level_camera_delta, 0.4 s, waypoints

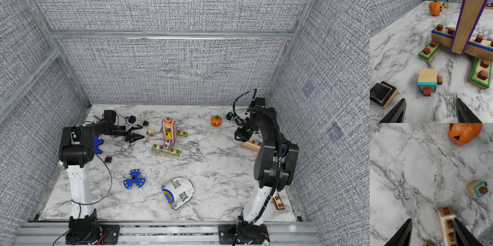R 280 750 550, -19 94 29, 60 -13 79, 54. L -238 826 619, 88 42 24, 26 0 -97, 64. Camera 869, 0 77 64, 100 -1 0

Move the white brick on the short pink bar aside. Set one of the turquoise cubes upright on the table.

R585526497471486477501 L500504500499500501501
